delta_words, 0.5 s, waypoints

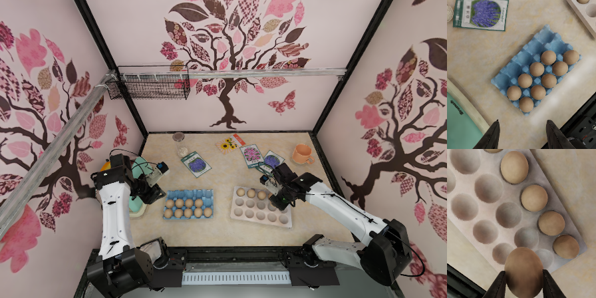R 226 764 335, -12 97 19, 70 -5 71, 37. L -267 668 338, 33 88 34, 72 0 -70, 49. Camera 888, -1 77 64, 100 1 0

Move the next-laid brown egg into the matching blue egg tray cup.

R left 206 up 5 away 28 tipnear 11 tipright 7 close 4 L right 0 close 1
